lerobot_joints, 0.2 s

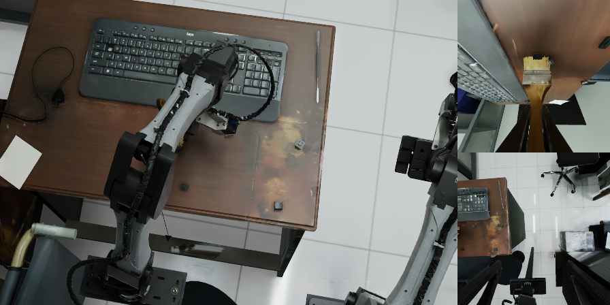R joints -14 78 98 -84 -6 -11, 275 -279 312, 45 -1 -89, -3 -100 -1, 93. L joints -15 112 87 -73 -23 77, 340 209 103, -2 42 -91, -100 5 4, 20. Camera -141 7 1467, 30 5 -95, 17 -99 0
{"right_j1.pos": -13.8, "right_j2.pos": 77.5, "right_j3.pos": 97.6, "right_j4.pos": -83.9, "right_j5.pos": -6.0, "right_j6.pos": -10.5, "right_grip.pos": 100, "left_j1.pos": -14.7, "left_j2.pos": 111.6, "left_j3.pos": 87.2, "left_j4.pos": -73.4, "left_j5.pos": -23.3, "left_j6.pos": 76.8, "left_grip.pos": 22}

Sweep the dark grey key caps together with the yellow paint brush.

{"right_j1.pos": -13.8, "right_j2.pos": 77.5, "right_j3.pos": 97.6, "right_j4.pos": -83.9, "right_j5.pos": -6.0, "right_j6.pos": -10.5, "right_grip.pos": 100, "left_j1.pos": -20.4, "left_j2.pos": 116.4, "left_j3.pos": 93.8, "left_j4.pos": -80.6, "left_j5.pos": -20.7, "left_j6.pos": 64.6, "left_grip.pos": 0}
